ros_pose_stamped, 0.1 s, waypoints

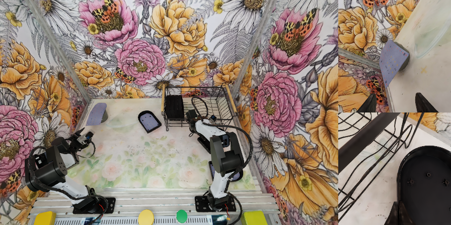R 377 -316 78, 31 -55 -77, -83 -56 7, 3. L 378 431 105, 96 -14 -24, -28 -56 -78, 54. Camera -125 -78 890, 64 0 -77, -1 -100 -1
right_pose: {position: {x: 0.3773, y: -0.3165, z: 0.0778}, orientation: {x: 0.837, y: -0.433, z: 0.281, w: 0.185}}
right_gripper: {position: 0.0034}
left_pose: {position: {x: 0.3785, y: 0.4310, z: 0.1051}, orientation: {x: -0.676, y: 0.406, z: -0.568, w: 0.235}}
left_gripper: {position: 0.0541}

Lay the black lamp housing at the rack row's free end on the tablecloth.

right_pose: {position: {x: 0.3682, y: -0.3189, z: 0.0789}, orientation: {x: 0.841, y: -0.421, z: 0.269, w: 0.208}}
right_gripper: {position: 0.0000}
left_pose: {position: {x: 0.3884, y: 0.4340, z: 0.1130}, orientation: {x: -0.646, y: 0.427, z: -0.570, w: 0.276}}
left_gripper: {position: 0.0546}
